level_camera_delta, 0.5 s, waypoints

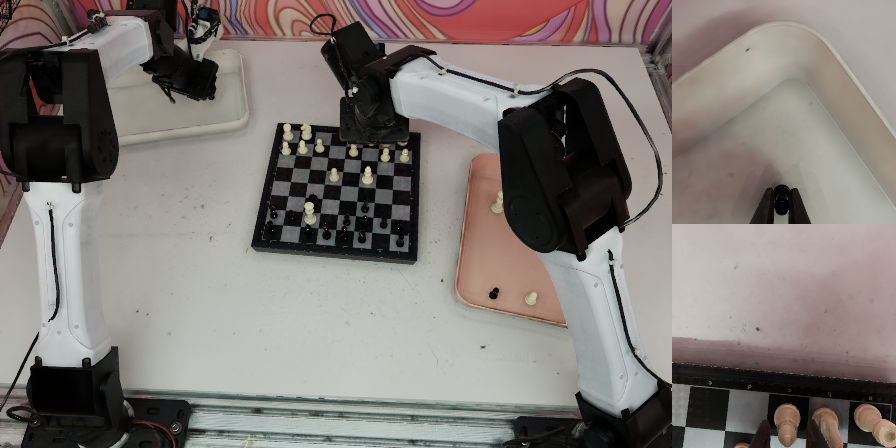R 49 656 589, 1 87 50, 100 0 -2, 20. L -241 681 717, 21 86 46, 91 0 -42, 7. Camera 708, -1 85 53, 100 1 0

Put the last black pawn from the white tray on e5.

R522429487510498505499 L517418479508480497493
